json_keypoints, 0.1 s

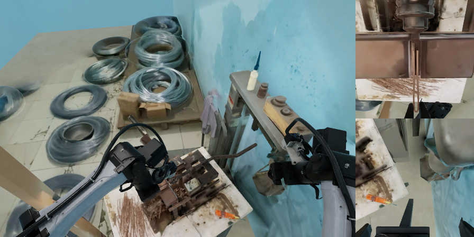R 199 -359 298, 46 1 -89, 0 -100 -1, 92. L 198 88 219, 5 -11 -99, -87 -49 1, 5. Camera -87 -15 865, 71 -1 -71, -5 -100 -3
{"right": {"points": [144.0, -360.3, 404.6, 199.2, -303.0, 298.9, 199.6, -414.8, 297.6]}, "left": {"points": [192.8, 100.9, 338.0, 187.5, 81.6, 219.0, 209.2, 93.7, 218.7]}}

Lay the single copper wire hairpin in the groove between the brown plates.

{"right": {"points": [144.0, -360.3, 404.7, 199.3, -303.0, 299.0, 199.7, -414.8, 297.7]}, "left": {"points": [196.9, 95.7, 328.3, 193.7, 77.8, 209.2, 213.0, 88.6, 209.1]}}
